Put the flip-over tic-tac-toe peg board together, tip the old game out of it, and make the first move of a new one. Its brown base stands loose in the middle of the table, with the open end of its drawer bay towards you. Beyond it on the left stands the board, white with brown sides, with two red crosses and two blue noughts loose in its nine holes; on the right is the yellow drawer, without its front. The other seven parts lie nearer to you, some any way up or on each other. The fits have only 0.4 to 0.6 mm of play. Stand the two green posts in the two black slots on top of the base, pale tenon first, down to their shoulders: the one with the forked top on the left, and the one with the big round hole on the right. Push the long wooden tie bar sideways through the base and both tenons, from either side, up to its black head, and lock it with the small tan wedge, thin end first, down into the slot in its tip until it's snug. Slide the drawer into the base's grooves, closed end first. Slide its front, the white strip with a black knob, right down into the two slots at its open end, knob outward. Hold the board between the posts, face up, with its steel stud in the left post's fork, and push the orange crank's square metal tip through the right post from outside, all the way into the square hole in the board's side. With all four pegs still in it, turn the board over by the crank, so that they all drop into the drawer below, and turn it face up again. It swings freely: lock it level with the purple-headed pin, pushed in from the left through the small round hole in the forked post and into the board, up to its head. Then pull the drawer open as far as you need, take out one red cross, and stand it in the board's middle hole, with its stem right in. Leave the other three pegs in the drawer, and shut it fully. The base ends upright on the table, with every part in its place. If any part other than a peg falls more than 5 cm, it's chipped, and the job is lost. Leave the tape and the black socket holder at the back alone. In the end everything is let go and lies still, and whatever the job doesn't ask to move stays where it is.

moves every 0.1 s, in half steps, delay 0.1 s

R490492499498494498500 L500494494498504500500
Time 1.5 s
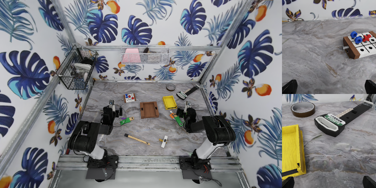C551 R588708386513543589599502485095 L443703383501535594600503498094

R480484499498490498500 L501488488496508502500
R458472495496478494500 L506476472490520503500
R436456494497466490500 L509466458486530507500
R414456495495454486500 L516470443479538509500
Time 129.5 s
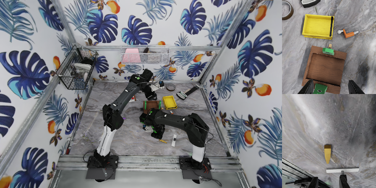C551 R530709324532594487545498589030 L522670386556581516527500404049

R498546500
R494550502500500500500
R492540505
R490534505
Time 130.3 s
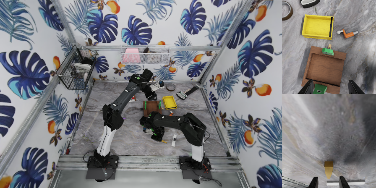C551 R531718323533593486544498590030 L522670385556581516527500404049

R496526504
R496526504
R496520504
R496514504
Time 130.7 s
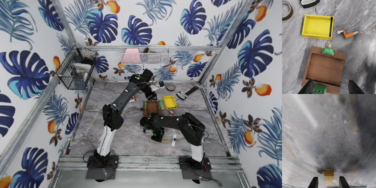C551 R531721323533593486544498590030 L522670385556581516527500404049

R496510504
R498508502
R498508502
R498508502
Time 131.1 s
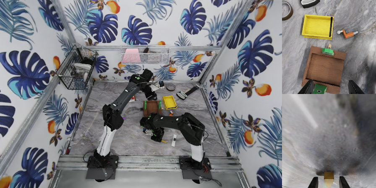C551 R531722323533593486544498590030 L522670385556581516527500404049

R500508502
R500506502
hold
hold
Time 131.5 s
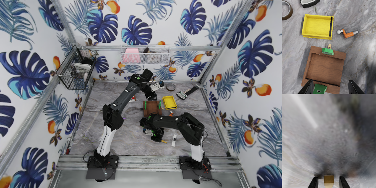C551 R530723323533594486544498590030 L522670385556581516527500404049

hold
hold
R500498500500500500470
R500498500500500500470
R500498500500500500487
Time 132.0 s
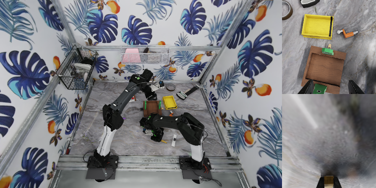C551 R530723323533594486544498590013 L522670385556581516527500404049

R500498500500500500488
R500498500500500500488
R500498500500500500488
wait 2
R504494496502502502490
R508490495
R518482495508506506490
R524472496513510511490
R522464507519516517490
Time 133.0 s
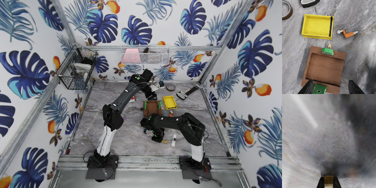C551 R533723322533593486545497589012 L522670385556581516527500404049

R513460521525518522490
R510464537531522524490
R511470543532524526490
R509470553536528528490
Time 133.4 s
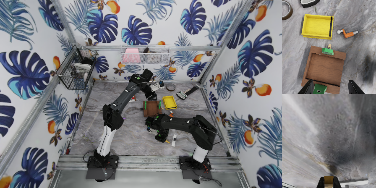C551 R537717323524597493553493585012 L522670385556581516527500404049

R506468563540528531490
R502468570542530533490
R501468572544530533490
R499468576544530533490
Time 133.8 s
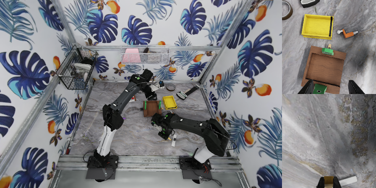C551 R540713330512599505566488574012 L522670385556581516527500404049

R497468578544530533490
R495466582546530533490
R495466586546530535490
R492464588548530535490
